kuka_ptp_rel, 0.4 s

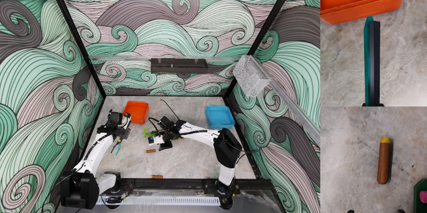R joints 51 108 78 -43 -24 -50, 209 57 86, -13 47 -87, 97 25 -1, 42. L joints -4 67 50 -43 1 16, 287 279 138, 50 -5 -87, -32 -94 -13, 12. Camera -135 54 887, 65 0 -76, 1 -100 1

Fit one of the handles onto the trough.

R: PTP_REL {A1 0.87, A2 0.98, A3 -1.24, A4 2.42, A5 0.89, A6 0.95}
R: GRIP(40.9)
L: GRIP(0.0)
